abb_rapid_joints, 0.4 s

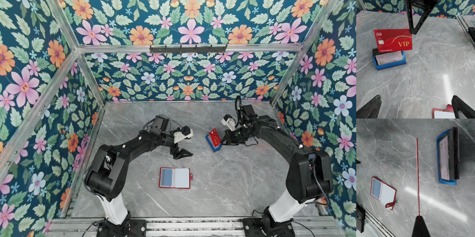R joints 12 96 74 -51 -30 4, 338 -150 142, 13 53 -84, 25 -83 -49, 0. L joints -24 102 63 -12 52 41, 324 15 142, 2 -88 -47, -100 -5 5, 95. Camera -114 65 907, 62 0 -78, -1 -100 -1
T_ROB_R: MoveAbsJ [12.2,96.3,74.5,-51.2,-29.5,3.7], vmax, fine, tool0;
T_ROB_R: g_MoveTo 0.1;
T_ROB_L: MoveAbsJ [-23.7,102.3,63.1,-11.7,52.3,41.5], vmax, fine, tool0;
T_ROB_L: g_MoveTo 95.0;

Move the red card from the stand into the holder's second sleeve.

T_ROB_R: MoveAbsJ [17.3,88.9,61.0,-37.5,-35.5,18.3], vmax, fine, tool0;
T_ROB_R: g_MoveTo 0.0;
T_ROB_L: MoveAbsJ [-23.5,90.5,55.8,-20.9,47.1,45.7], vmax, fine, tool0;
T_ROB_L: g_MoveTo 95.5;
